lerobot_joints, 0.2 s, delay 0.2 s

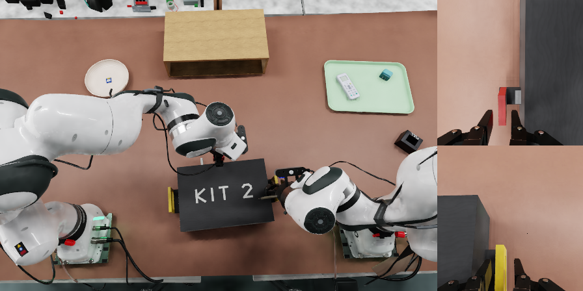R joints 78 -12 -1 -167 -58 151 125, 119 -200 97, 43 4 -90, 10 -100 0, 31. L joints -55 18 -12 -124 6 140 14, 230 19 108, -1 1 -100, -100 -7 1, 26. Camera -57 17 1048, 33 0 -94, -2 -100 0
{"right_j1.pos": 78.2, "right_j2.pos": -11.7, "right_j3.pos": -1.2, "right_j4.pos": -167.0, "right_j5.pos": -58.5, "right_j6.pos": 151.4, "right_j7.pos": 125.1, "right_grip.pos": 34, "left_j1.pos": -55.0, "left_j2.pos": 17.5, "left_j3.pos": -11.7, "left_j4.pos": -124.4, "left_j5.pos": 6.2, "left_j6.pos": 139.9, "left_j7.pos": 14.3, "left_grip.pos": 28}

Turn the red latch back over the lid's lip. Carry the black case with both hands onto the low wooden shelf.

{"right_j1.pos": 76.4, "right_j2.pos": -8.5, "right_j3.pos": -1.7, "right_j4.pos": -165.9, "right_j5.pos": -63.1, "right_j6.pos": 153.3, "right_j7.pos": 128.4, "right_grip.pos": 34, "left_j1.pos": -55.9, "left_j2.pos": 20.9, "left_j3.pos": -10.8, "left_j4.pos": -123.5, "left_j5.pos": 7.7, "left_j6.pos": 143.0, "left_j7.pos": 12.1, "left_grip.pos": 28}
